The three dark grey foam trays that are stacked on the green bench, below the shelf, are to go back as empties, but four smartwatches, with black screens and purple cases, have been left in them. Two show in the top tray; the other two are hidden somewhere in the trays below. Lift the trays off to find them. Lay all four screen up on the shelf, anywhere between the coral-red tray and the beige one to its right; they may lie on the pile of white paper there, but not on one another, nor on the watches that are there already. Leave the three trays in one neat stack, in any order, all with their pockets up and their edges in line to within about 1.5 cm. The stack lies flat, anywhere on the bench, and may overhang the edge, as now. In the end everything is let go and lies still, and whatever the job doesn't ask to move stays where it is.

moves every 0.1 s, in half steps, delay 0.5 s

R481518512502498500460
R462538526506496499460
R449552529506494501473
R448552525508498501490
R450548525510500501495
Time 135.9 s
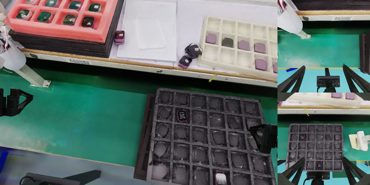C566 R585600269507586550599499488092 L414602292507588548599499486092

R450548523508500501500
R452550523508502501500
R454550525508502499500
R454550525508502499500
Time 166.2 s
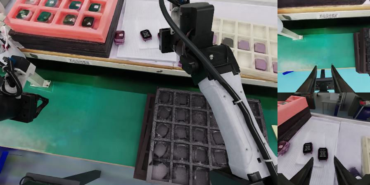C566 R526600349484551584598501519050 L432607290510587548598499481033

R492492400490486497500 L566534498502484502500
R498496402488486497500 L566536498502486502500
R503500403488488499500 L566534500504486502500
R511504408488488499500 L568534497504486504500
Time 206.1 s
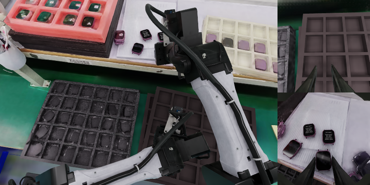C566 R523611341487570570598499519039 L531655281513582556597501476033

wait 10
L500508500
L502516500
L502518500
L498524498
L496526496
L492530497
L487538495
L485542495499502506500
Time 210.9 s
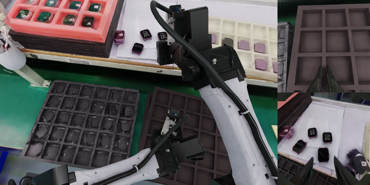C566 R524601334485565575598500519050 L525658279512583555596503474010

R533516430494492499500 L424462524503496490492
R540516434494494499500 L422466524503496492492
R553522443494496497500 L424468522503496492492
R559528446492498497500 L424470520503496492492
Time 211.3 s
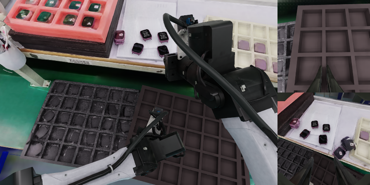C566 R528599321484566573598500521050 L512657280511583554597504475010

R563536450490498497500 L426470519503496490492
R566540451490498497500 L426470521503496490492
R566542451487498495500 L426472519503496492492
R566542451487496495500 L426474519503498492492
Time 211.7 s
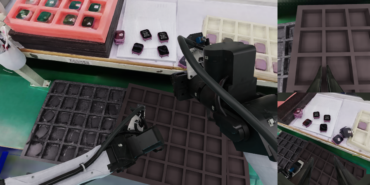C566 R533599308481568571597500525050 L498656282510583555597504477010

R564542454488496497500 L426478519503498492492
R564544454488496497500 L426478519503498492492
R562544454488496497500 L427478517503500492492
R562542454488496497500 L427478515503500492492
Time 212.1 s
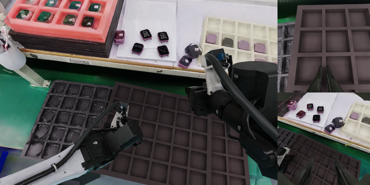C566 R544602299483570569597500523050 L484656284509583555598503479010

R562542454488494497500 L427480515503502492492
R560542454488494497500 L429480517503502494492
R560542454488494499500 L429482517503502494492
R560542454488492499500 L429482517503502494492
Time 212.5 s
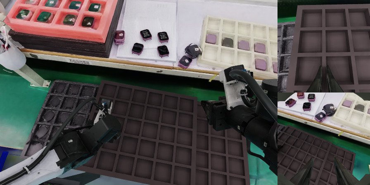C566 R555606290486573566598500521050 L469655286508583555598503481010

R560540454490492499500 L429484515503504494492
R556540454490492499500 L431484515503504492492
R533530471492490501500 L433484515505506493492
R511522487496490500500 L435484514505506493492
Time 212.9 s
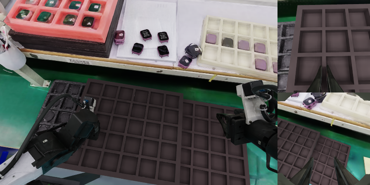C566 R567611282488577563598499519050 L455655288507583555599503484009

R498518496496490502500 L435484514505508493492
R498518498496494504500 L435482514505508493492
R500516498496496504500 L435482514505508491492
R500516498494498505500 L437482516505510491492
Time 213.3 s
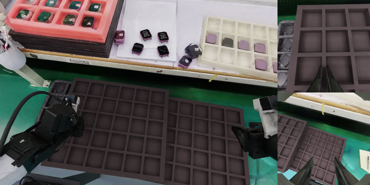C566 R579615273491580559598499517050 L438655290505583555599502487009

R500514500 L441484516505510493492
R500512500 L449486515505512493492
R502510502 L463484516505512493492
R502508502 L478492518507510493492
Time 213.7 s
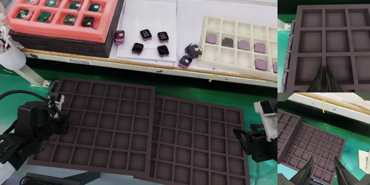C566 R579616273489580559598498521050 L425655291504584555599502489009

R500506502 L488494519509510493492
L492500519509506493492
L495508511505504491492
L497510506503504492492
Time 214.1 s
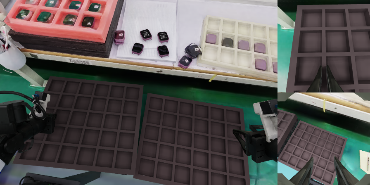C566 R579617273487580558598500522050 L413656292504584554599502490009

L495506507503502492492
L499506508503502494492
L501508506503502494492
L502508504501500494492
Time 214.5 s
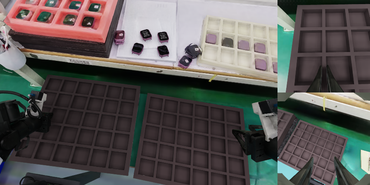C566 R579617273487581557598501522050 L409658294506583556599502487009

L500506502
hold
hold
hold
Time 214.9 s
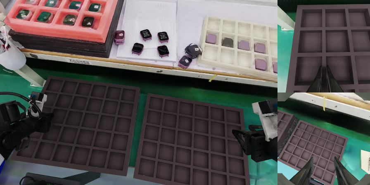C566 R579617273487581557598501522050 L409660294507582556599501486009

hold
hold
L500496504
L500496504
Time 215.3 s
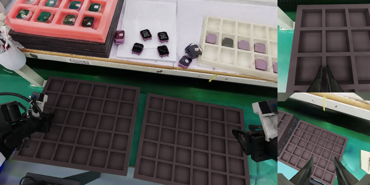C566 R579618273487581557598501522050 L409661294508582556599500486009

L500494504
L502494504
L502494504
L502494504
L502494504502502500524
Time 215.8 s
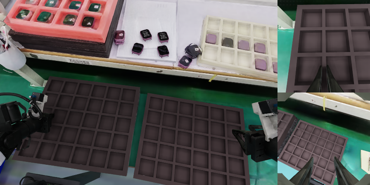C566 R579618273487581557598501522050 L409661294509583556599499486009

L500494504502500500524
L500496502502500502517
L496496502
L496496502
L496496502
L493474511
L492452521
L509428509
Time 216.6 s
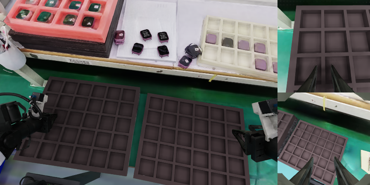C566 R579618273487581557598501521050 L409661294510582556599498485032

L529420491
L553444483
L565468490
L571494487500494502500
L569506483496490500500
L564512480494488501500
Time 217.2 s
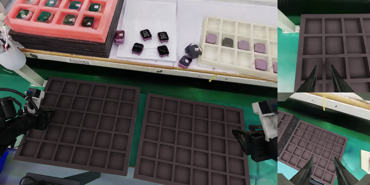C566 R579618273487581557598501521050 L410654295510583555599498485032

L562518478494486503500
L562518478494486505500
L560520480494484505500
L559520484494484505500
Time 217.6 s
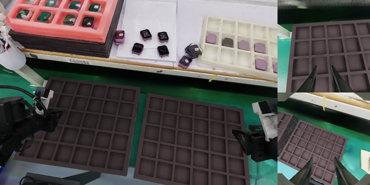C566 R579618273487581557598501521050 L424647294513580558598499480032

L559516488496484504500
L564506492500484504500
L566496498504486504500
L566496500506486503500
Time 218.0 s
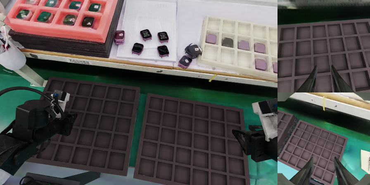C566 R579618273487581557598501521050 L438647291515581557597497478032

L566496500504486504500
L568496499504486502500
L570496499506486501500
L570500495504488504500
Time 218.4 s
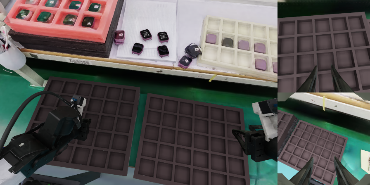C566 R579618273487581557598501521050 L451651287514583554598498478032

L570500495504488504500
L570500495504490504500
L570500495504490504500
L570502495505490506500
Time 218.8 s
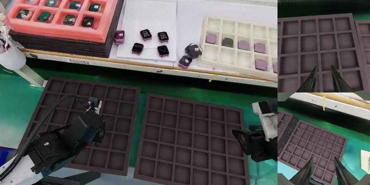C566 R579618273487581557598501521050 L465651285514583554598498479032

L572502495507492505500
L572502495506492503500
L572502493506492503500
L572504493507492505500
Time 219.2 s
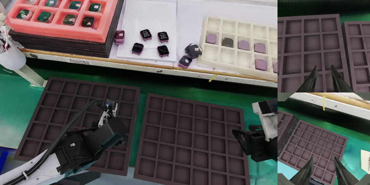C566 R579618273487581557598501521050 L479651283514583554598497479032

L574504493507494505500
L574506495507494505500
L574504495506494503500
L574506493507494505500
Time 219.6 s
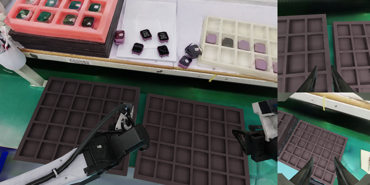C566 R579618273487581557598501521050 L495651281513583554598497480032

L573508491505496506500
L548508495507496505500
L540518498506496503500
L532524499507496505500
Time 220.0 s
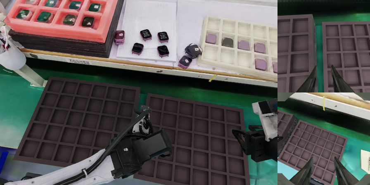C566 R579618273487581557598501521050 L507652279513583554598498480032

L536530496507496507500
L522538496505496510500
L508536499505496508500
L500532502507496507500
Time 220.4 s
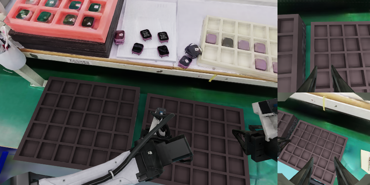C566 R579618273487581557598501521050 L520652278514583554598497480032

L500530502507498505500
L498534502507498507500
L494540499505498510500
L490544497505498512500
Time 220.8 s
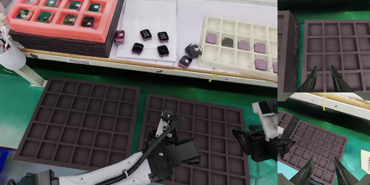C566 R579618273487581557598501521050 L524657277512583554598498481032

L488546497505498512500
L486540497505498514500
L484536498503498514500
L484532498503498512500
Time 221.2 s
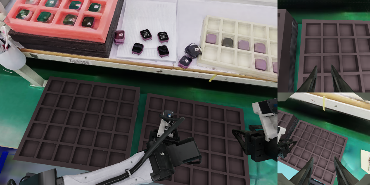C566 R579618273487581557598501521050 L526657277515582555598495481032

L484528498505498512500
L483528496505498512500
L483528496505498512500
L488524497503500510500
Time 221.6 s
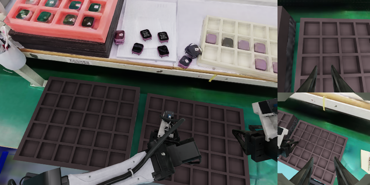C566 R579618273487581557598501521050 L527660278514582555598495481032

L492514501503500506500
L496504502
hold
hold
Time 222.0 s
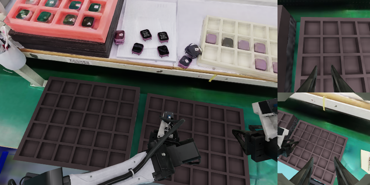C566 R579618273487581557598501521050 L526661277513582556598497482032

hold
hold
L500510498
L498518498
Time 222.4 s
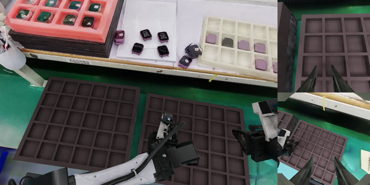C566 R579618273487581557598501521050 L525663277510582557598500482032

L498516498
L498516498
L500516498
L500518498
L500520498
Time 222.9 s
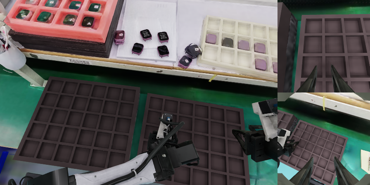C566 R579618273487581557598501521050 L525664277511581557598500482032

L500520498
L500516498
L498510498
L500504498
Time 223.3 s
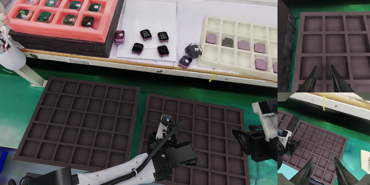C566 R579618273487581557598501521050 L525667277511581557598500482032

hold
hold
hold
L502500500500500500468
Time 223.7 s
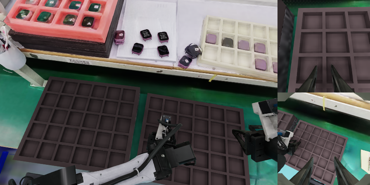C566 R579618273487581557598501521050 L525669277510582557598500482032

L502500500500500500468
L502500500500500500490
L500500500498500500492
L500500500498500500492
L500500500500500500492
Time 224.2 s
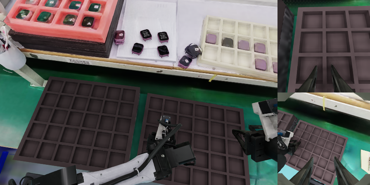C566 R579618273487581557598501521050 L525670277510582557598500482021

L500456500
L500414500
L506376501
L511350505501500492492
L493356509505500485492
L473368515506500479492
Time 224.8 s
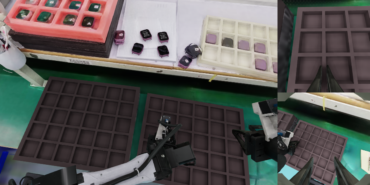C566 R579618273487581557598501521050 L524669277510582557598501482010

L445396517504500480492
L423428518503500486492
L414456524501498490492
L414466523501498492492
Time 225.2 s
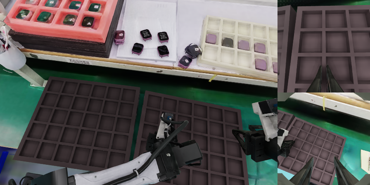C566 R579618273487581557598501521050 L522659276503584555598509482010

L415466518501500490492
L417462518501500488492
L418460520501500488492
L420464520501500488492
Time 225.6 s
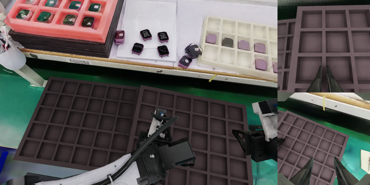C566 R579618273487581557598501521050 L512648278507582556598504482010

L419470518501502488492
L419472516501502488492
L419472514501502490492
L421474514503502490492
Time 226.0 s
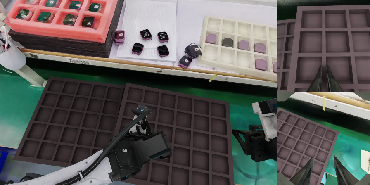C566 R579618273487581557598501521050 L499648280505583556598505483010

L423476514503502490492
L421478514501504490492
L421478514501504490492
L423478514503504490492
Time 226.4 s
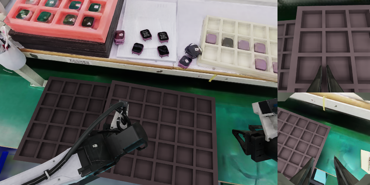C566 R579618273487581557598501521050 L484647282506583556599504484010

L427480513503506490492
L427482511503506490492
L427484511501508492492
L429484509503508492492
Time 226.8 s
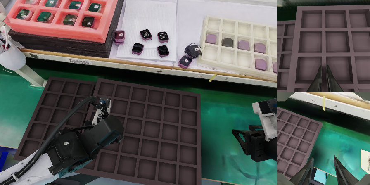C566 R579618273487581557598501521050 L470647285505583556599504486010

L431484511503510492492
L433484511503510490492
L435484510503512490492
L437486510505512489492
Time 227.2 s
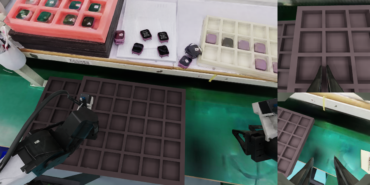C566 R579618273487581557598501521050 L453646288504583556599503488010

L437486510505514491492
L439486510507514491492
L439484512507516491492
L441484512509516491492
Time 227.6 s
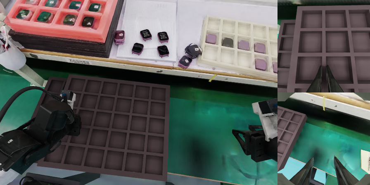C566 R579618273487581557598501521050 L438646290502584555599503490010

L445482513509516491492
L455484512509516491492
L469484515509518491492
L485488515511516491492
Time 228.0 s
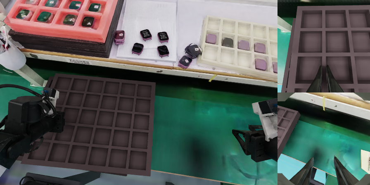C566 R579618273487581557598501521050 L425647292502584554600503492010

L494492517513514491492
L498496516513512493492
L501504508509510491492
L502508504507508491492
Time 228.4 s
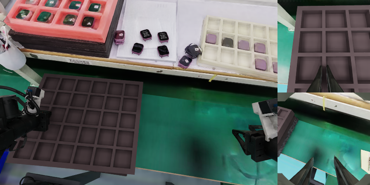C566 R579618273487581557598501521050 L411648292503585552600502491010

L502504504507506491492
L504500502507506493492
L504502502505506493492
L506506501505504493492
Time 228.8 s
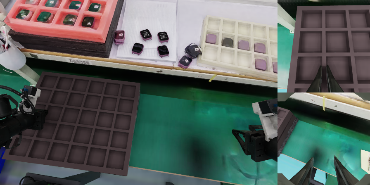C566 R579618273487581557598501521050 L408649294505584554599502488010

L506508501506504495492
L506504499506504495492
L504500498504504496492
L504498498504504496492
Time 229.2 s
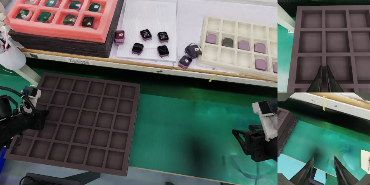C566 R579618273487581557598501521050 L408651294506583555599501487010

L504498498504504496492
L504498498504504496492
L504498498504504496492
L504496498
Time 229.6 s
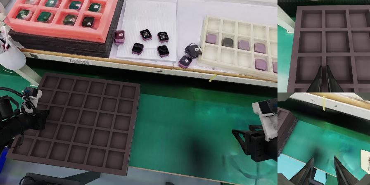C566 R579618273487581557598501521050 L408652295507583556599500487010

L506496497
L506494499
L506494499
L504494502
L504494502
